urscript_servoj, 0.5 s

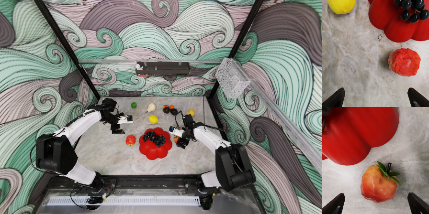R joints 14 86 50 -42 -13 -50, 266 -200 57, 15 25 -96, 90 -43 3, 93. L joints -9 96 76 -59 19 74, 330 194 134, 14 -35 -92, -99 -11 -11, 93. Camera -58 -62 799, 65 0 -76, 0 -100 0
servoj([0.2446, 1.5072, 0.8659, -0.7305, -0.2193, -0.8678]) # right
rq_move(2) # right
servoj([-0.1530, 1.6678, 1.3227, -1.0233, 0.3327, 1.2865]) # left
rq_move(3) # left

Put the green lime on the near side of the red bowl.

servoj([0.2065, 1.4561, 0.9200, -0.8404, -0.2279, -0.8989]) # right
rq_move(1) # right
servoj([-0.1206, 1.8766, 1.5575, -0.9362, 0.3170, 0.9978]) # left
rq_move(1) # left
